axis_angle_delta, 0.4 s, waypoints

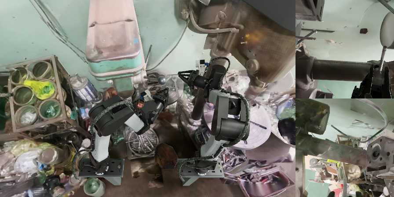R 408 -157 165, 54 84 -11, 21 -25 -95, 22. L 345 -88 99, 86 -51 0, 4 7 100, 39. Camera -184 -11 817, 56 3 -83, 1 -100 -3

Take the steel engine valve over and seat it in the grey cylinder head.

right position: 9.0 5.2 10.7; rotation: -0.84 -0.54 -0.07 23.7; gripper: 0.0
left position: -0.3 2.9 -4.7; rotation: 0.95 -0.31 0.04 27.3; gripper: 4.0
